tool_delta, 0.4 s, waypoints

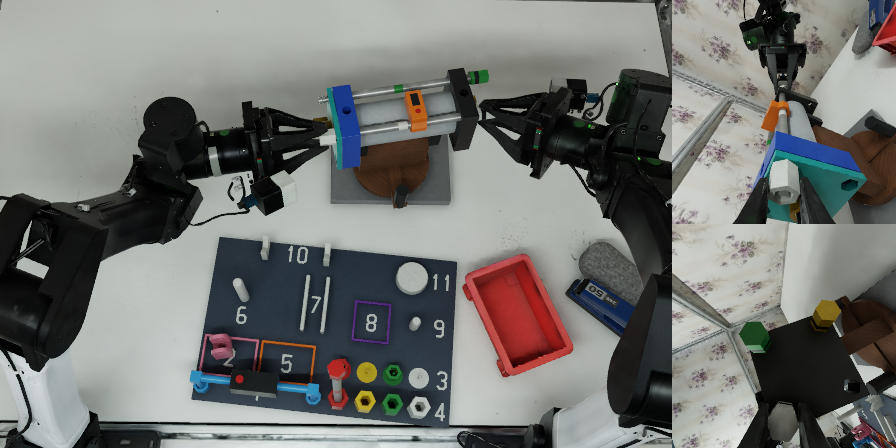R 206 802 444, -81 30 50, 6 90 -44, 19. L -16 805 411, 99 0 17, 7 89 -45, 20. Camera 990, 1 94 34, 100 -1 0

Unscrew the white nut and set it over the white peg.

R503501497508501492481 L500500500499500443480
